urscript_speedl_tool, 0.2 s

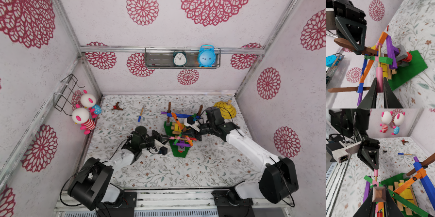R 124 697 383, -86 50 10, 11 -1 99, 14. L 42 748 374, 90 27 33, -7 85 -52, 15. Camera 909, 1 79 62, 100 -2 0

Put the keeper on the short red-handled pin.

speedl(in_tool([0.000, 0.000, 0.000, 0.00, 0.00, 0.00]), a=5) # right
rq_move(255) # right
speedl(in_tool([0.027, 0.010, 0.034, -0.04, 0.04, 0.03]), a=5) # left
rq_move(221) # left
